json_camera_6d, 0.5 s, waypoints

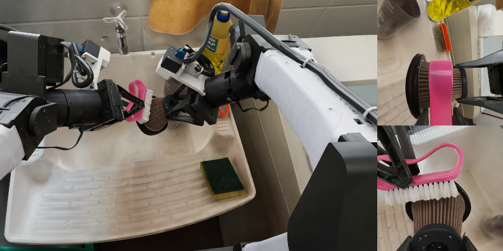R -30 -39 539, -80 21 56, 17 -82 55, 46. L -104 -37 505, 62 -8 78, 75 -24 -62, 22. Camera 870, 10 -47 -88
{"right": {"position": [-0.030, -0.039, 0.539], "rotation": [-0.574, -0.533, -0.622, 0.166, -0.819, 0.549], "gripper": 0.046}, "left": {"position": [-0.104, -0.037, 0.505], "rotation": [-0.236, -0.968, 0.084, 0.748, -0.236, -0.620], "gripper": 0.022}}

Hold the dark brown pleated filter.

{"right": {"position": [-0.020, -0.038, 0.546], "rotation": [-0.395, -0.897, -0.199, 0.476, -0.385, 0.790], "gripper": 0.001}, "left": {"position": [-0.103, -0.039, 0.504], "rotation": [-0.258, -0.964, 0.060, 0.753, -0.240, -0.612], "gripper": 0.000}}
